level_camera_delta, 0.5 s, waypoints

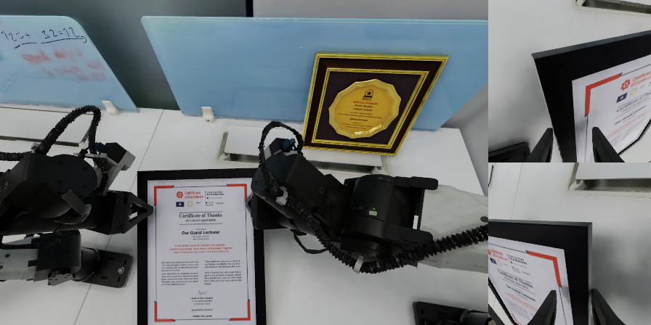R -5 430 156, -49 78 39, 87 47 16, 35. L -236 421 145, 39 87 30, 91 -32 -25, 38. Camera 568, -6 87 50, 100 7 0

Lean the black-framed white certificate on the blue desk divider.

R493404516532492513493 L527403529536507489491
